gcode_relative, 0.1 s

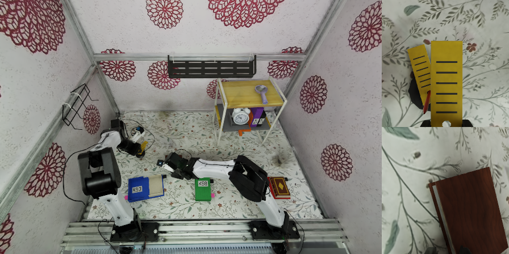R 303 139 35, 51 31 -80, 86 -27 44, 23. L 381 351 81, 29 -24 -93, -52 -85 6, 23. Camera -122 64 880, 64 -1 -77, -2 -100 0

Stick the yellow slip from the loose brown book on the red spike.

T1 G91 G1 X-3.3 Y1.1 Z-7.0 A-1.6 B-3.3 C3.4 S30.3
T2 G91 G1 X0.0 Y0.0 Z0.0 A0.0 B0.0 C0.0 S11.6
